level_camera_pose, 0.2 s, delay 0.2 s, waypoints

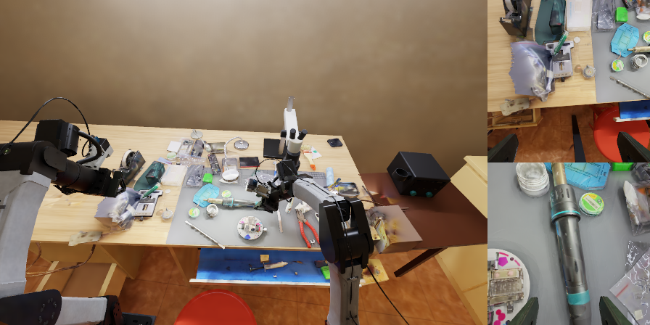R 81 735 511, -60 77 22, 20 -12 97, 57. L -369 494 383, 4 89 45, 100 0 -9, 92. Camera 798, 2 71 71, 100 -3 0
R520684378440577522520488597057 L408624346504589545600500491092

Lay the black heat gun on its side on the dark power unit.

R517684380437574522517487598057
